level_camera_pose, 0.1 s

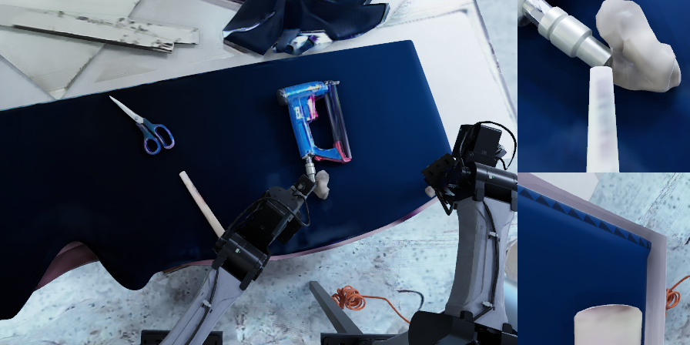R 397 782 103, 30 95 11, 58 -9 -81, 24. L 44 771 52, 41 82 39, 73 -4 -68, 15. Camera 931, -3 99 16, 100 3 0
R599696276530595511558491419024 L511693263541582539573496432015

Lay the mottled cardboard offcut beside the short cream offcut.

R600694279531594516559494419000 L524682265557573539558498418000
